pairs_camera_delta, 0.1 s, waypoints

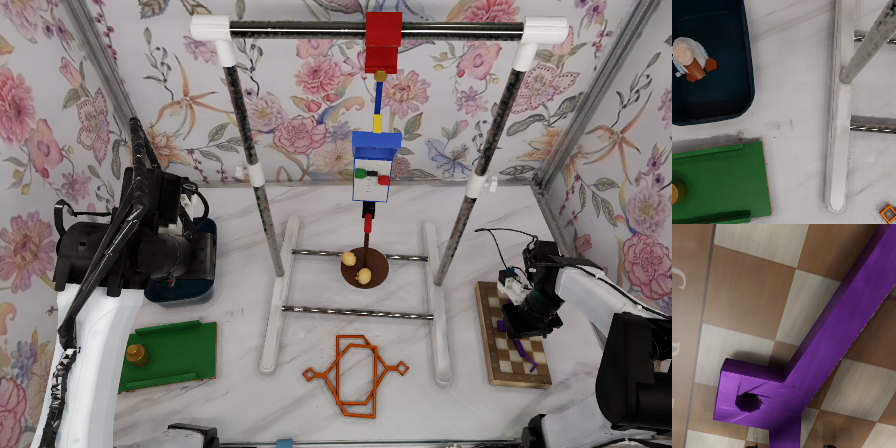R 395 238 883, 1 64 77, 98 -15 11, 28. L -230 55 658, -1 11 99, 100 -2 1, 52. Camera 887, 0 -64 -77

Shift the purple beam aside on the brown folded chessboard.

R: position x=-1 y=+6 z=+7 rotation rx=-0.2 ry=-0.5 rz=-0.1 grip=-1 | L: position x=+0 y=-1 z=+0 rotation rx=+0.5 ry=+0.2 rz=+0.3 grip=-1
